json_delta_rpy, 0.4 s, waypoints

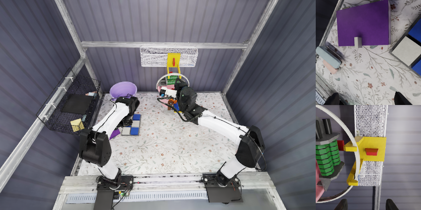R 443 -61 383, 100 8 1, -1 0 100, 44. L 278 299 179, 6 49 -87, 53 -75 -39, 64. Camera -141 71 878, 64 -2 -76, -2 -100 1

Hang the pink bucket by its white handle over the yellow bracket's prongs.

{"right": {"position": {"x": -0.8, "y": -0.6, "z": 0.4}, "rotation": {"roll": 0.0, "pitch": -0.1, "yaw": 0.0}}, "left": {"position": {"x": -24.7, "y": -2.9, "z": 6.6}, "rotation": {"roll": 2.5, "pitch": 9.7, "yaw": 0.7}, "grip": 0.70}}
